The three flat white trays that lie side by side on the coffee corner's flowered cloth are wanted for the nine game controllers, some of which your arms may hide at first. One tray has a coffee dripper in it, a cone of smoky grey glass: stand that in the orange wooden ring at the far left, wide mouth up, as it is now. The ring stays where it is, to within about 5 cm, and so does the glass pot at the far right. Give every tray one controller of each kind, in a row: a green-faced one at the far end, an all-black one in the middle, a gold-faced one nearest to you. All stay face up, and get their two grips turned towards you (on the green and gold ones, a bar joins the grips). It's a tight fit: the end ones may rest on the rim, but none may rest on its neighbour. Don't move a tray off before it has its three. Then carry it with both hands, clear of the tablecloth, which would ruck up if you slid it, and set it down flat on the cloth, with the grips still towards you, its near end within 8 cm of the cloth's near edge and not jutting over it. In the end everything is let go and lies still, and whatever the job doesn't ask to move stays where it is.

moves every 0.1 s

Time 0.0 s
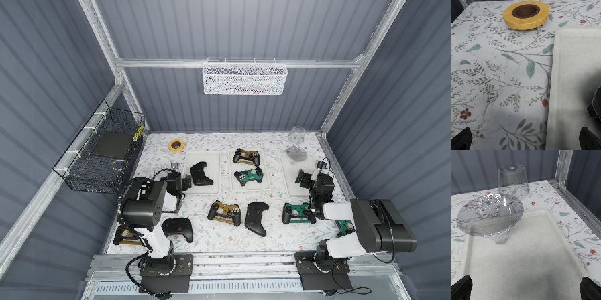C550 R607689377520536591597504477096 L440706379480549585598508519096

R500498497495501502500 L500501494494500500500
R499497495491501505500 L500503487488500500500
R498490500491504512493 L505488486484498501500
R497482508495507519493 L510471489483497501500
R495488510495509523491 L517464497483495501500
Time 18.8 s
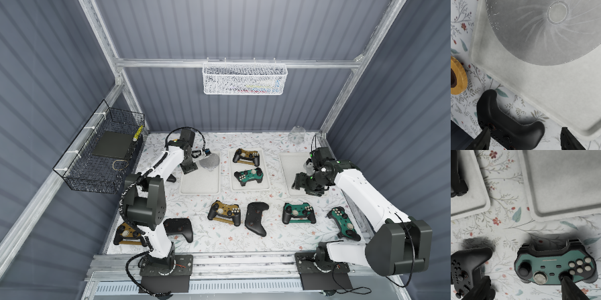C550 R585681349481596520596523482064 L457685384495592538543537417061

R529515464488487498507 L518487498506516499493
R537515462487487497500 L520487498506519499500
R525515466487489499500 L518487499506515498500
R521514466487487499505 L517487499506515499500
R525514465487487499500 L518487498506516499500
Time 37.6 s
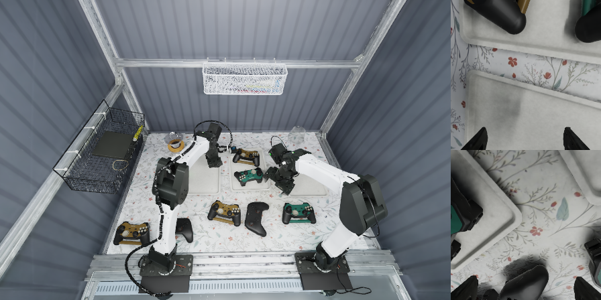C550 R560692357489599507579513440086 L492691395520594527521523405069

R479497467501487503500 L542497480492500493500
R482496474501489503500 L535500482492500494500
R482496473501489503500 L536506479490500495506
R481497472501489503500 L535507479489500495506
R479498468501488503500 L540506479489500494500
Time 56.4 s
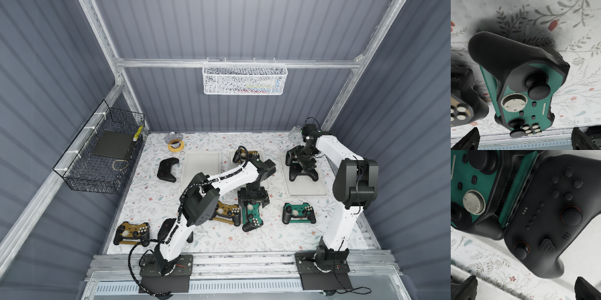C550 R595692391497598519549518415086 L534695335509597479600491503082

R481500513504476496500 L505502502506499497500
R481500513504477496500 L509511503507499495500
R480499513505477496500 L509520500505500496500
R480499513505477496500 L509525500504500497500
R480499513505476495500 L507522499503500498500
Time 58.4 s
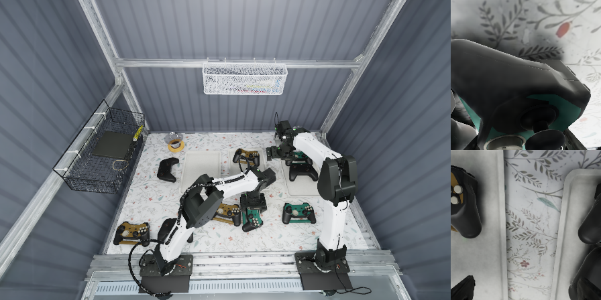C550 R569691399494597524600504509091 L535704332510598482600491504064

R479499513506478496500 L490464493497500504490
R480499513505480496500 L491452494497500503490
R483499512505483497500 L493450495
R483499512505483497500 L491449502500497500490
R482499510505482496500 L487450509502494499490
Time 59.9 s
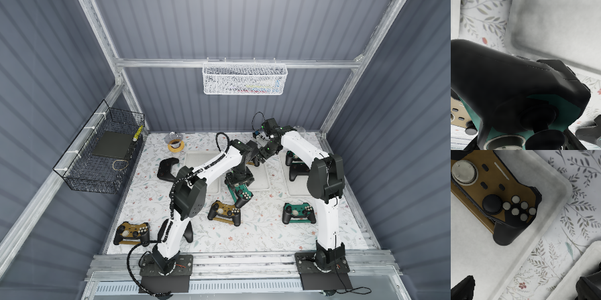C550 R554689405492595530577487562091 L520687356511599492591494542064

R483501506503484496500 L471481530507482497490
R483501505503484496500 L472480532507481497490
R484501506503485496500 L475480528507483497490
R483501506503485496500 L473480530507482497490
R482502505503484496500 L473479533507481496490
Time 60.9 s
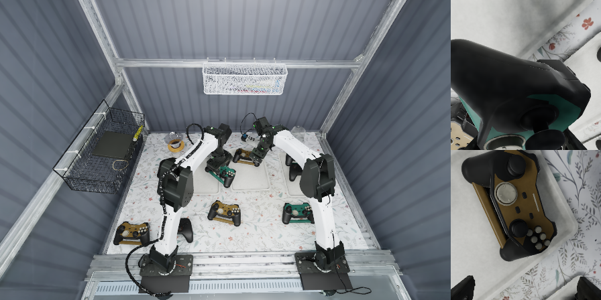C550 R544688407491594533549476584091 L498684380514599505562487577064

R482502504503484496500 L474491536505481497490
R483502504502485496500 L477493532504483497490
R482502505503485496500 L476491534505482496490
R482502505503484495500 L475489536505481496490
R484503504502485496500 L478488533505482496490
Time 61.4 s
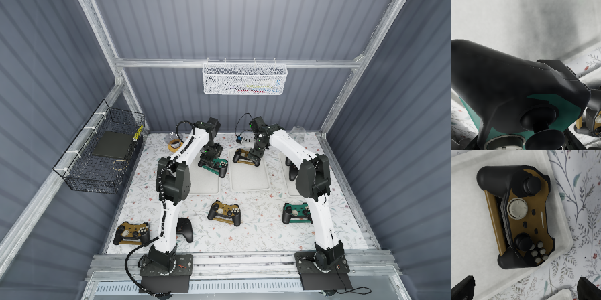C550 R539688409490593534532470590091 L488685392514598511542484589064

R485503504502487496500 L476488535505482495490
R487503503502488497500 L475489534505482494490
R488503503502490498500 L477488534505483494490
R490503502501493499500 L477490535507482493490
R491503503501496500500 L478491536508482492490
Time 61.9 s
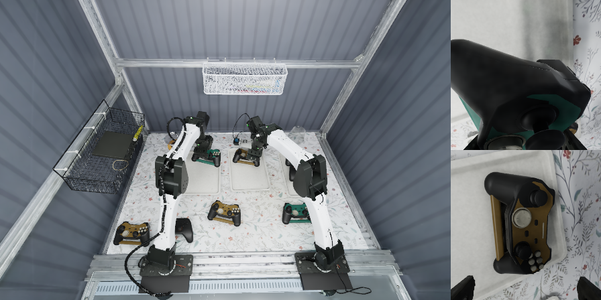C550 R536687409490593535521468592091 L478685405514597518520479596064

R492503502 L481491532508484492490
R493503502 L485497532508486492490
R493503502 L488501529507489493490
R493503502 L492504525506491494490
R494503501 L493503523506493494490
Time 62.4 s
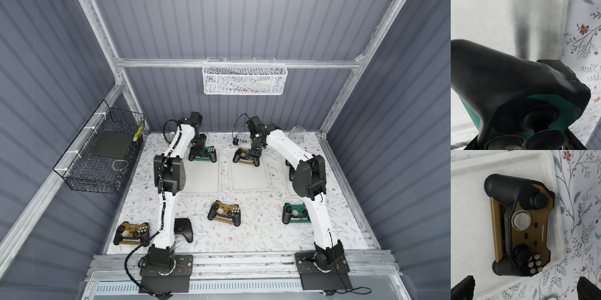C550 R536688410490593535519467593091 L471691413515596522504477597064

R496502501 L495498520506494495490
R497500501 L497494516506496496490
R499499502 L498494512505498497490
R499499502 L499494510505499497490
R499499502 L499496508504499497490
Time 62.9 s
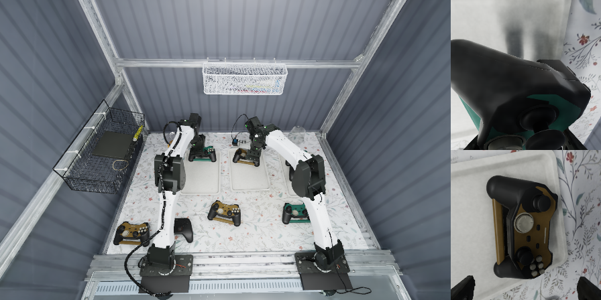C550 R535688409490593535519468593091 L470694415515596524500476597064

R499499502 L499499506503499497490
R499499502 L498502504501499497490
L498502503
L498500504
L498496504502499498490
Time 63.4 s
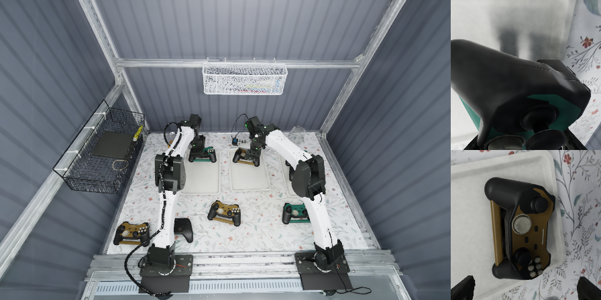C550 R535688410489593535519467592091 L470696416515596523499477597064

L499495504502500498490
L499494504503500498490
L499494504503500498490
L499494504503500498490
L499493503
L500493502
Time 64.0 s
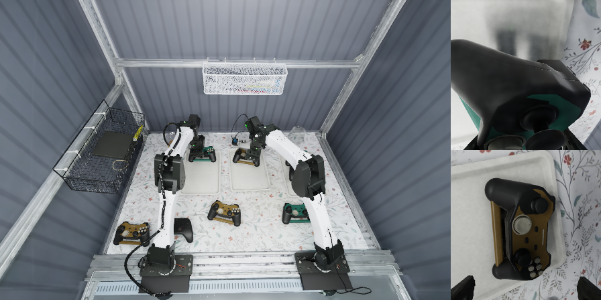C550 R535688410489593535519467593091 L470697417517596524498476597064

L501493500
L501494500
L501493500
L501491501
L500491501
R496510505501500500500 L499497502503500500490
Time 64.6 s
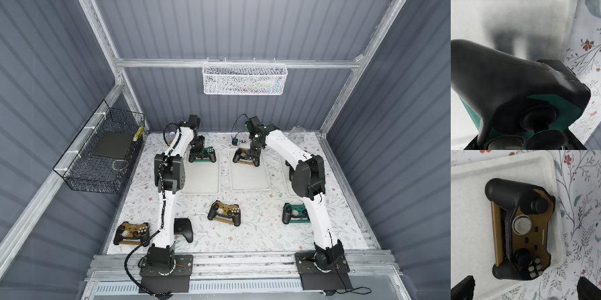C550 R535688410489593535519467592091 L470697416517596524498476597064

R492520509502499501500 L497504504504500499490
R492530513 L497511503503500500490
R493537513 L497515504
R495539510 L498514505501500500490
R497539508499500499500 L499511505
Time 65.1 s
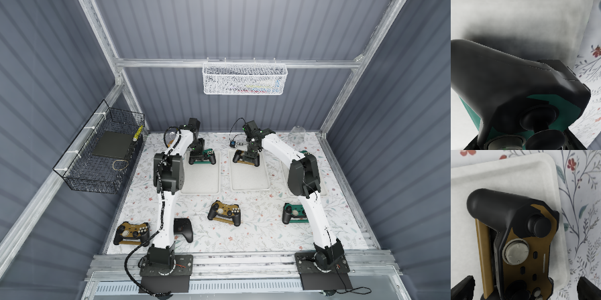C550 R532699415488592537519465592091 L469701416517595525498475597064

R498532505 L499507506
R499526503498500499500 L499507505
R500515502 L499508503
R501508501 L499508503
L499508503
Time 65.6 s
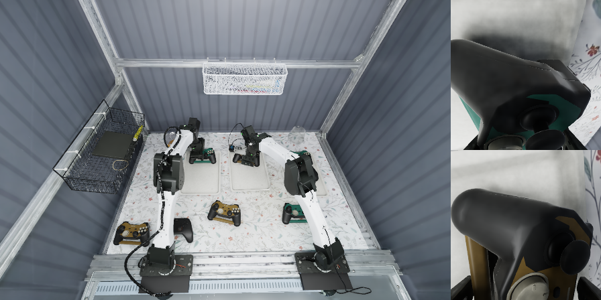C550 R531707416489593535518468593091 L469701417518595526498474597064

R499497501 L499508503
R499497501 L499508503
R499497501 L499507503
R500498501 L499508502499501500515
L500507501498501500515
R500498500500500500460 L500505499498501500513
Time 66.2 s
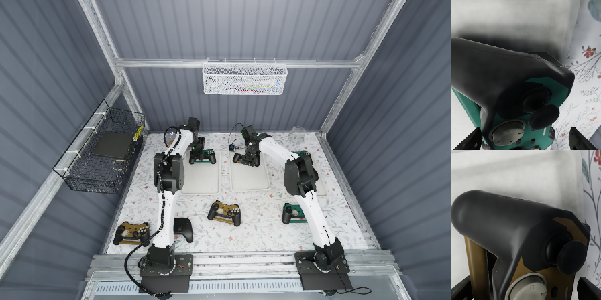C550 R531707416489593535518467593088 L469701419518594527498473596078

R500499500500500500460 L500505497
R500499500500500500460 L497499489496500501500
R500498500500500500460 L495492484495500501500
R502489496498500499460 L492477480496500501500
R504480492497500498490 L489463477499499501500
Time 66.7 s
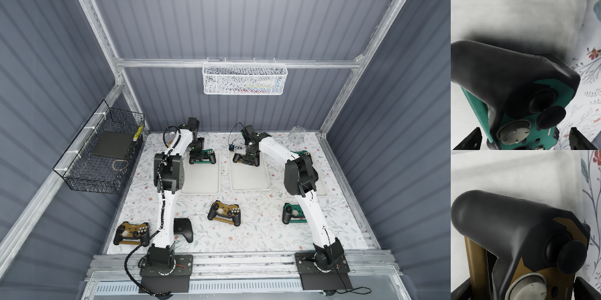C550 R531706416489593535518468593084 L468701416518595524498476597078

R507467491 L489462469500499502500
R509459491499500499490 L490465462
R511456490500499500490 L492474462502499502500
R518454487 L492485462501499503500
R525447485502498501490 L491491462500499503500
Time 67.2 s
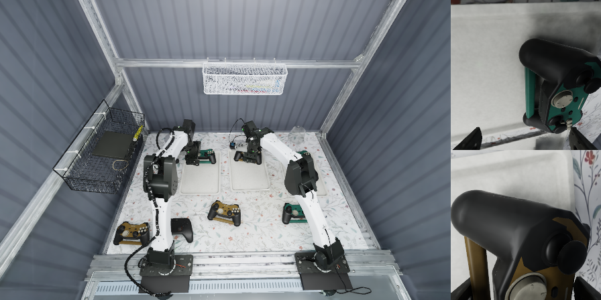C550 R533699413490594531516471594084 L465695402517596520498480598078

R530442484504498502490 L490493461500499504500
R535451479503498502490 L489490461500499504505
R538466475502497501490 L489489463501499505505
R538479472501496501490 L489490463501499505500
R527485480502496501490 L490492471501499504500
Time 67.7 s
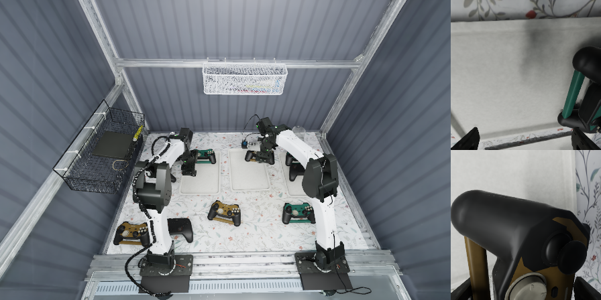C550 R548689404489595528515473595084 L463694386515598517498483599082

R526485482503496502490 L490493470500499504500
R526483483504496502490 L490494468499499504500
R532484476503495502490 L488496460498498505500
R527482481503496502490 L489495467499498504500
R528483481503496502490 L489495466499498505500
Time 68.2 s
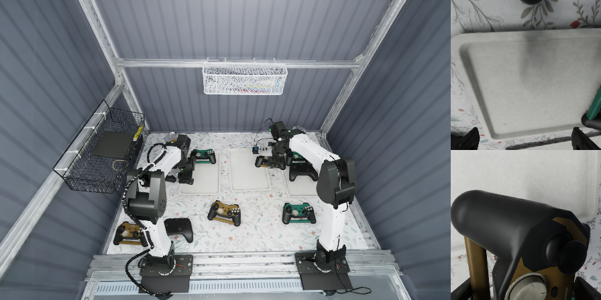C550 R560688396488596526511475596084 L460694375512598514498486599082

R528485479503496502490 L489496465498498505500
R533490471501495502490 L488499458497498505500
R528489476501496501490 L490498465498498504500
R527489477502496501490 L489498463497498504505
R527490475502495501490 L489499461496498505505
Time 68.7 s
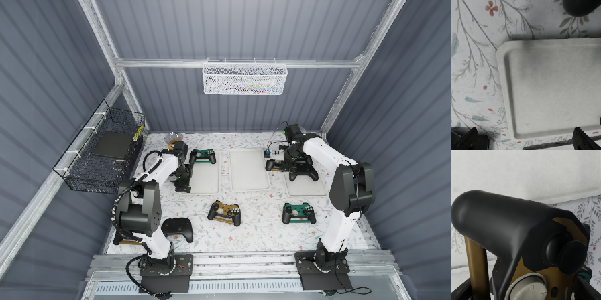C550 R571687389487596525509476597084 L458694364510599513498487599085

R532493468500494501490 L487501454495498505500
R527492474500495501490 L489500462496498505500
R527493474500495501490 L489500461496498505500
R527495470499495501490 L488501459495498505500
R531498463497494502490 L488503453494498505500
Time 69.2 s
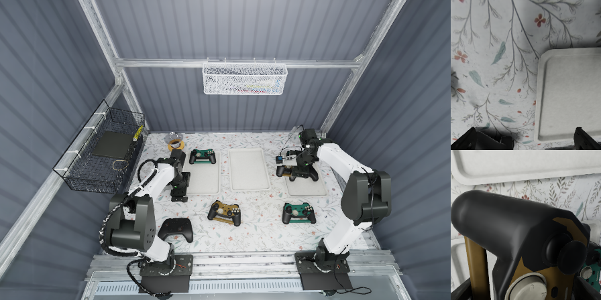C550 R584686381485596524505477597084 L456693351508599510498490599087

R526496468497495501490 L489502459495498505500
R526498469498495501490 L488503457494498505500
R527501467498494501490 L487503453493498506500
R530503464498493502490 L486504447492498506500
R530508468499494501490 L486504446492498506505
